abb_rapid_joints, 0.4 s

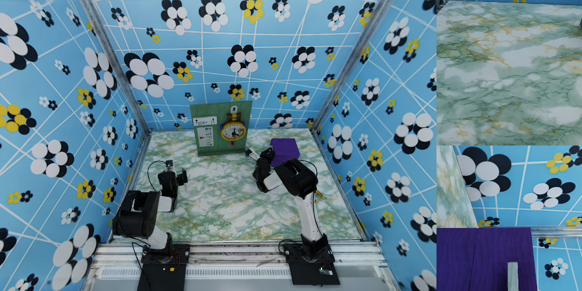R joints 27 130 54 76 56 -89, 487 -215 99, 87 -49 0, -1 -1 100, 14. L joints -3 88 18 48 -13 -4, 372 317 75, 91 16 -39, 16 -99 -2, 93. Camera -129 66 893, 64 1 -77, 0 -100 -2
T_ROB_R: MoveAbsJ [26.9,129.7,54.1,76.0,56.4,-89.5], vmax, fine, tool0;
T_ROB_R: g_MoveTo 13.9;
T_ROB_L: MoveAbsJ [-3.1,88.5,18.0,48.0,-12.6,-3.6], vmax, fine, tool0;
T_ROB_L: g_MoveTo 93.4;

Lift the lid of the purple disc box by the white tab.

T_ROB_R: MoveAbsJ [25.3,115.3,53.6,51.2,53.4,-69.1], vmax, fine, tool0;
T_ROB_R: g_MoveTo 13.8;
